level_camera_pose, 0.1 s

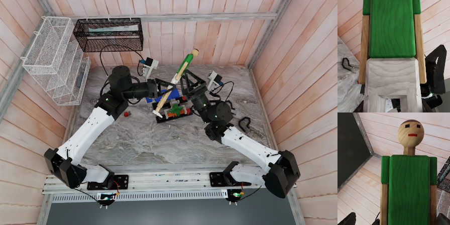R 54 517 447, -52 -49 70, -11 85 51, 90. L 5 546 413, 99 6 14, 12 -84 -53, 54. Camera 966, -1 87 49, 100 1 0
R513629362448451570489585551090 L501636353599506514512416447054

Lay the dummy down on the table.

R511630365448454572492586550090 L502636352599506512511416447012
